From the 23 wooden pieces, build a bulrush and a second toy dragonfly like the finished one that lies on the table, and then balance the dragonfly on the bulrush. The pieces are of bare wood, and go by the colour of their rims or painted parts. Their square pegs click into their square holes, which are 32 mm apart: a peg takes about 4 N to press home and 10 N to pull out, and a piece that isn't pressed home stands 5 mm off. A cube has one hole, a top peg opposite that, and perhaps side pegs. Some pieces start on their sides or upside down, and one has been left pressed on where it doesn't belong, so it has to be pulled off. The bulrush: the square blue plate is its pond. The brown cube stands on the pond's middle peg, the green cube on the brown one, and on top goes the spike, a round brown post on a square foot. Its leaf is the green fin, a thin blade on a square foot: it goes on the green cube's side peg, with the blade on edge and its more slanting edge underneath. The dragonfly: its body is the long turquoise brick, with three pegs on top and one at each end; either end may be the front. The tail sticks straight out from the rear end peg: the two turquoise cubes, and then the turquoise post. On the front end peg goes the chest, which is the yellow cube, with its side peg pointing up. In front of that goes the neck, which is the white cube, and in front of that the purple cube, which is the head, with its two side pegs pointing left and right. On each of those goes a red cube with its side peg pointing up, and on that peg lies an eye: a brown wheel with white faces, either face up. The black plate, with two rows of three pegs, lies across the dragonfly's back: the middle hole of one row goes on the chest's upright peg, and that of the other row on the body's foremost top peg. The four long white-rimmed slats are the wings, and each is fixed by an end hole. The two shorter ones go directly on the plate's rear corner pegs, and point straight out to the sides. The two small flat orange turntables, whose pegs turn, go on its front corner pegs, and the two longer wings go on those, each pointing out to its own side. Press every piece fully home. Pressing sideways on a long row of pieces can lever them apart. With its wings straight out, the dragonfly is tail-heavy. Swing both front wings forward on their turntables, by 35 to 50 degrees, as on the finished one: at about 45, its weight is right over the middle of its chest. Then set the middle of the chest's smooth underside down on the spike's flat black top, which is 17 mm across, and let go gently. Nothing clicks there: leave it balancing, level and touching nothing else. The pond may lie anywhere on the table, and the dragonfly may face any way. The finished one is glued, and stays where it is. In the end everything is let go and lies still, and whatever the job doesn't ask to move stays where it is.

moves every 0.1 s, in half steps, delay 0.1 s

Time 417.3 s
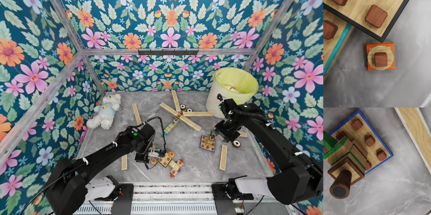C552 R584657319499600500556500417036 L482680301522597497484500401058

R650534541506504498500 L510506492494504496500
R643562545506502498500 L510504492494504496500
R640580549506504498500 L508504493494504496500
R618588541506502498500 L509504495497502497500
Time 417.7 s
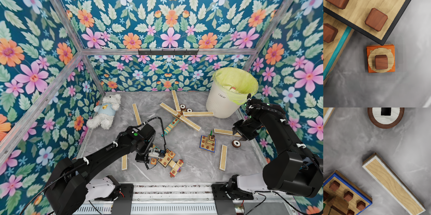C552 R610661323500600500545500411036 L483680301523597496483500401058

R599590533504502499500 L505502496
R560582521 L503502497
R534572513503496501500
R511556507
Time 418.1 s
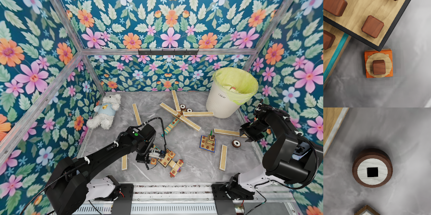C552 R625674325500600499541499409036 L484680300524597495482499402058

R504544505501496502500
R501532504
R501524504
R499520503
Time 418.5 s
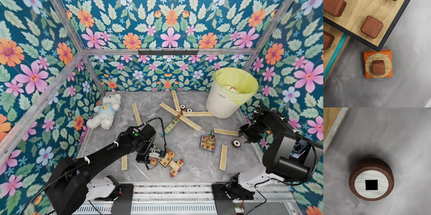C552 R626678326500600499542499409036 L484680300524597495482499402058

R497520499
R497520499
R497520497
R497514499
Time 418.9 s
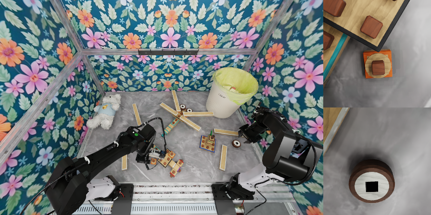C552 R625679326500600499542499409036 L484680300524597495482499402058

R500508500
hold
hold
hold
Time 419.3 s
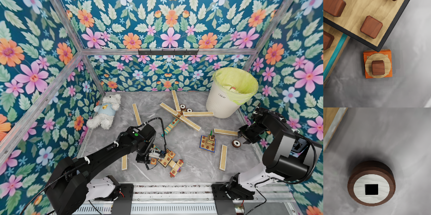C552 R625680326499600499543500410036 L484681300524597495482499402058

hold
hold
hold
R498506505502498499540 L517524507505490496480
R498512511506496498540 L533546516511480494480
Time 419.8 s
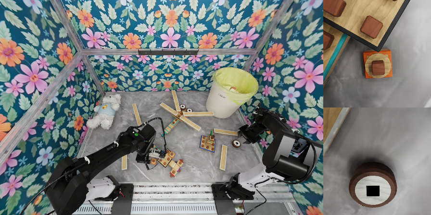C552 R626680326499600500543500410045 L484681300524597495483499402054

R498530513506498498523 L534566512509482497489
R501542515506498498500 L528568514508486499500
R502548512 L522554515508492497500
R502548512 L519540517508494497500
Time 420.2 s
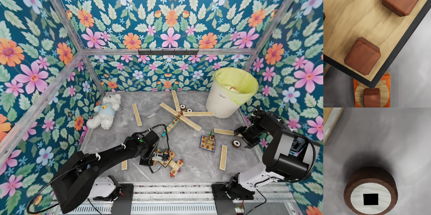C552 R625686325498600499543500410077 L487692298523597495488498401039

R500542513 L516526516508496497500
R500536513504500499500 L513520512506498498500
R500530511 L509514507503500497500
R499524509 L508512504
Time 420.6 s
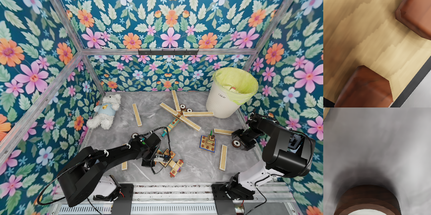C552 R625693325498600499543500410077 L489697298524597496489499401039

R498516507502500499500 L506506504
R498510507 L506502504
R498504507 L504500505
R496502506 L503500503
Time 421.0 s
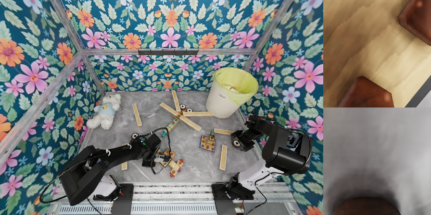C552 R625696325498600499543500410077 L489698298524597497489500401039

R496500506
R496500506
R496500506
R495498504
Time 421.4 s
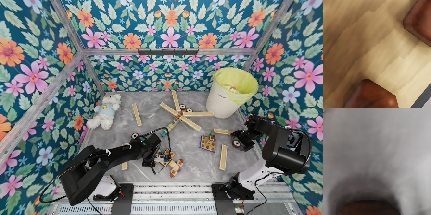C552 R625696325498600500543501410077 L490698299525597497489500401039

R497498503
hold
hold
hold
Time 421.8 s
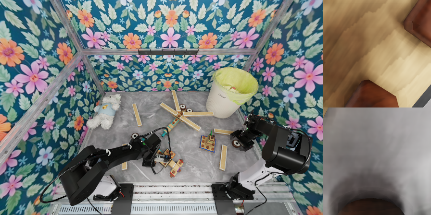C552 R625696326498600500544501410077 L490698299525597497489500401039

R499500503500500500460 L500500500498500501460
R501498502500500500460 L500500500498500501461
R501498502500500500460 L500500500498500501470
R503500501500500500460 L500498500498500501470
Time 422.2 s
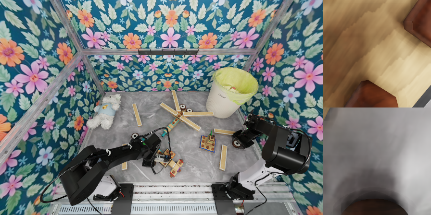C552 R625696326498600500544501410050 L490698299525597497489500401030

R503500501500500500460 L500498500498500501470
R501500502500500500460
hold
hold
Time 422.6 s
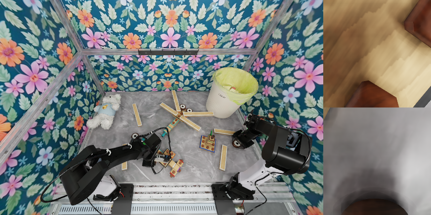C552 R625696326498600500544501410050 L490698299524597497489500401030

L496500495
L495500491497502503490
L488482491495506504490
L480464490493510505490
L458446519494514502490
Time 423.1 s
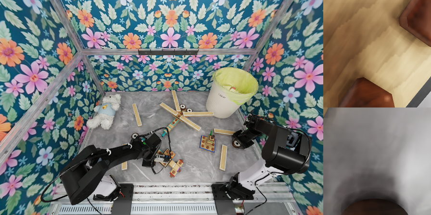C552 R625696326498600500544501410050 L489698298523597495488498401030

L440432546499518496490
L410426570501522496490
L393426569501530496490
L376432558501540496490
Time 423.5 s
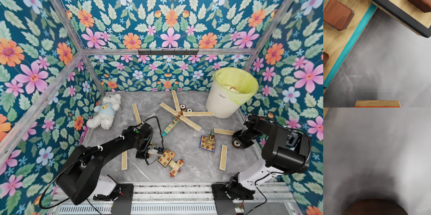C552 R625696326498600500544501410050 L478689308522597494487497401030

L370438546498550494490
L363448539497544497490
L362450542499534498490
L455462511499544498490
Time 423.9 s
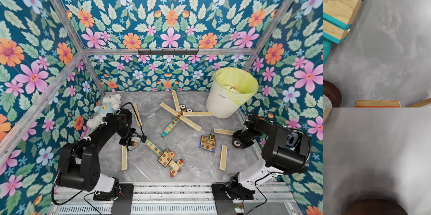C552 R625696326498600500544501410050 L456679322523597494478499402030

L548478479497558499490
L628490441496562499490
L646494428494550500490
L637494418496530499490
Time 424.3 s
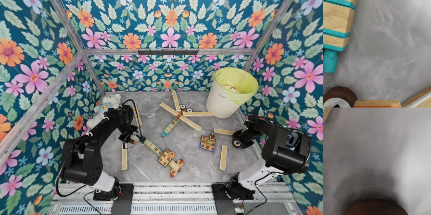C552 R625696326498600500544501410050 L463676321521597488452500412030

L629494408498516501490
L624492400
L623490398501496497490
L615492417502494495490
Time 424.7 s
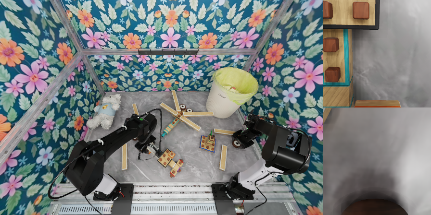C552 R625696326498600500544501410050 L486677305517597483436497423030

L609494436502494493490
L580502463502494493490
L561508481502494495490
L532512495501492496490
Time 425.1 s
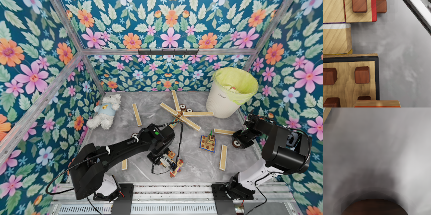C552 R625696326498600500544501410050 L501677293516597482433498426030

L516512498501494497490
L509506501
L504504499
L501504497
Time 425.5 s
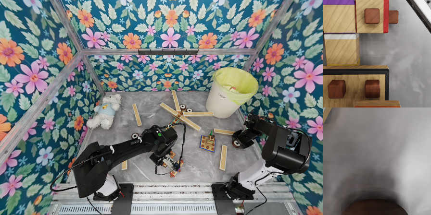C552 R625696326498600500544501410050 L504679293518597483436499424030

L499504498
L499504496
L499504496
L499504496
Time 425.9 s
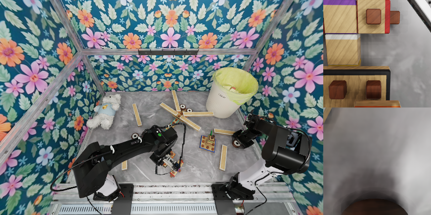C552 R625696326498600500544501410050 L504679293518597483436499423030

hold
hold
hold
hold
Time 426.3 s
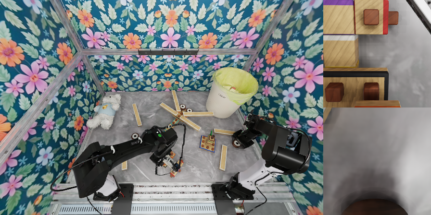C552 R625696326498600500544501410050 L504680293518597483436498423030

L511504502504498494490
L520510504507498491490
L521512499507500491490
L518510498506500494490
L513504502505500496490
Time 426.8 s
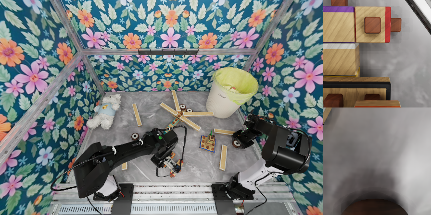C552 R625696326498600500544501410050 L506682292520597484436500423030

L508500506
L503498508
L500498506
L500498506
L500498506
L500498506
L500498506
L499498504
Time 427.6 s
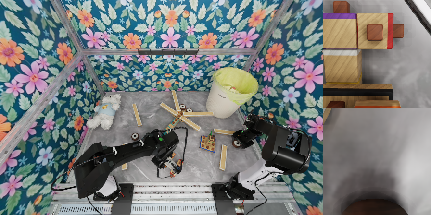C552 R625696326498600500544501410050 L506682292520597485436502423030

L501498504
hold
hold
hold
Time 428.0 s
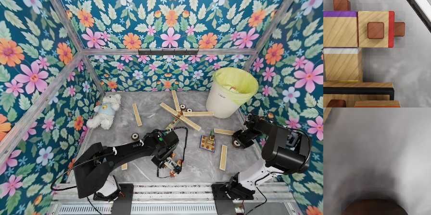C552 R625696326498600500544501410050 L506682292520597486436502423030

L503498503501500497490
L502500506
L502500506
L501500504501498497490
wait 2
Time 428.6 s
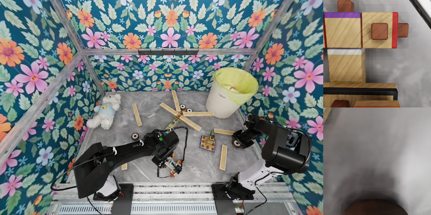C552 R625696326498600500544501410050 L507682293521597486436503423030

L496502501
L496502499
L496502499
L496500499
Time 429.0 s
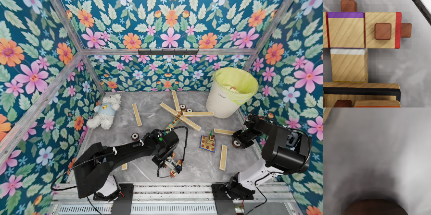C552 R625696326498600500544501410050 L507682293522597487436504423030

hold
hold
hold
hold
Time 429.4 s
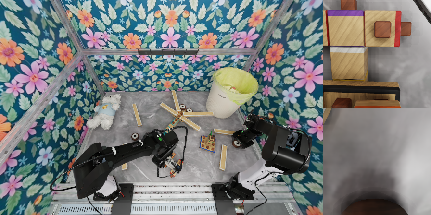C552 R625696326498600500544501410050 L507682293522597487436504423030

L499502496
L499502496498502501490
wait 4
L499508498497502503490
L499516496496502506490
L499520496496502506490
L497522497494502506490
L499518496496502506490
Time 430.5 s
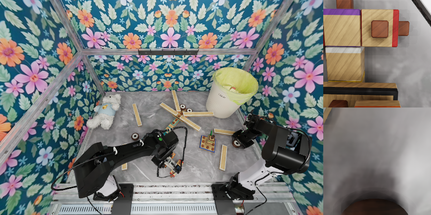C552 R625696326498600500544501410050 L507683293521597486436502423030

L497516499498502505490
L497512499
L497510499
L497510499
L497510499
L497510499
